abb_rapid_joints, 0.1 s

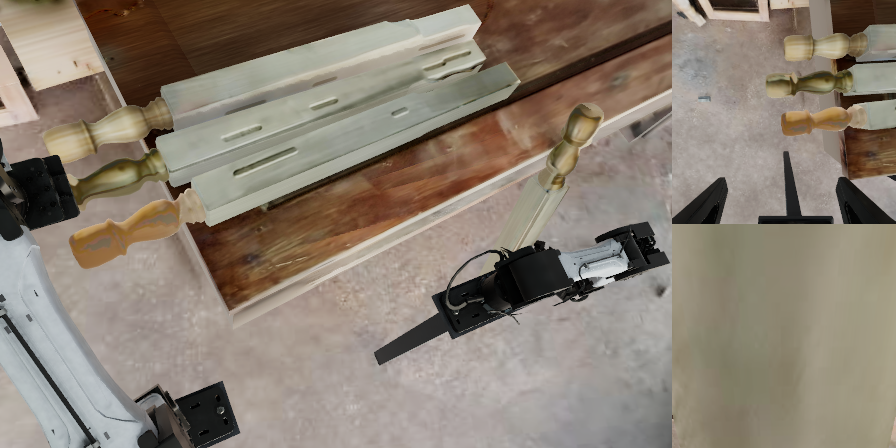R joints -95 198 118 -32 -60 65, 119 -621 -335, 88 12 -46, -12 99 1, 56. L joints 13 77 98 -85 6 11, 275 344 304, 44 -1 -90, 1 -100 1, 79. Camera -47 214 896, 28 -30 -91, -39 -90 18
T_ROB_R: MoveAbsJ [-95.3,198.1,117.6,-32.5,-59.8,64.6], vmax, fine, tool0;
T_ROB_R: g_MoveTo 56.2;
T_ROB_L: MoveAbsJ [13.2,77.5,97.8,-84.6,6.3,10.8], vmax, fine, tool0;
T_ROB_L: g_MoveTo 78.9;

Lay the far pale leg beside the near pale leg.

T_ROB_R: MoveAbsJ [-95.3,198.7,117.2,-30.2,-60.5,65.3], vmax, fine, tool0;
T_ROB_R: g_MoveTo 15.7;
T_ROB_L: g_MoveTo 78.1;
